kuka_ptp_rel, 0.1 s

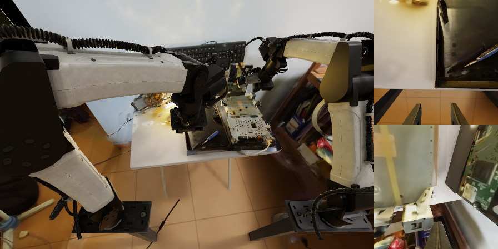R joints 7 135 118 -57 -1 -87, 520 -239 72, 27 6 -96, 96 7 28, 0. L joints -50 94 73 -63 -12 -56, 230 93 130, 23 5 -97, 12 -99 -2, 33. Camera -90 91 529, 65 1 -76, 0 -100 -1

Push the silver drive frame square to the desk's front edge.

R: PTP_REL {A1 0.03, A2 0.08, A3 -0.30, A4 0.26, A5 -0.02, A6 0.15}
L: GRIP(33.1)
